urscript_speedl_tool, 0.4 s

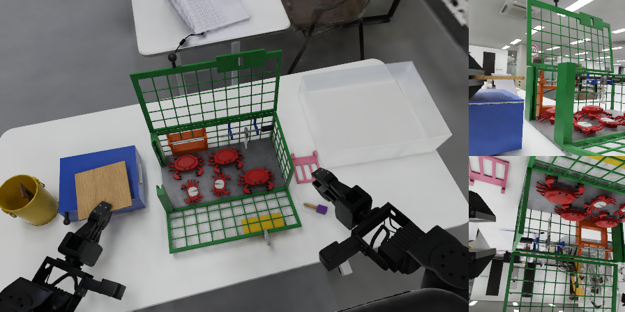R 192 714 320, -54 29 79, -20 -96 21, 29. L -296 762 266, 36 0 93, 4 100 -2, 4. Camera 863, 0 88 47, 100 0 0

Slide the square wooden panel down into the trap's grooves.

speedl(in_tool([0.000, 0.000, 0.000, 0.00, 0.00, 0.00]), a=5) # right
rq_move(187) # right
speedl(in_tool([0.049, -0.190, 0.059, -0.13, -0.67, -1.03]), a=5) # left
rq_move(255) # left
